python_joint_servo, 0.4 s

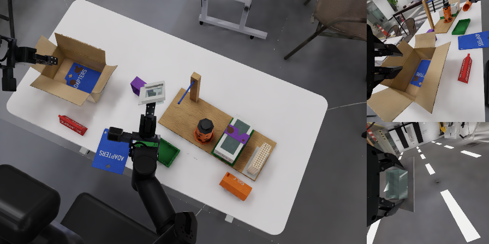R joints -30 -21 70 -82 36 29 -69, 498 -26 306, 69 19 70, -60 -40 70, 68. L joints -50 75 -57 -78 -58 -51 -6, 478 394 198, 48 -44 -76, -17 80 -57, 25. Camera 188 -314 1340, 27 15 -95, 49 -87 0
right.servo_j([-0.531, -0.366, 1.223, -1.429, 0.626, 0.503, -1.206])
right.gripper.move(0.068)
left.servo_j([-0.879, 1.303, -1.003, -1.365, -1.010, -0.889, -0.107])
left.gripper.move(0.025)

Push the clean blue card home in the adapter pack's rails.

right.gripper.move(0.028)
left.servo_j([-0.629, 1.544, -1.067, -1.760, -0.773, -0.439, -0.072])
left.gripper.move(0.026)
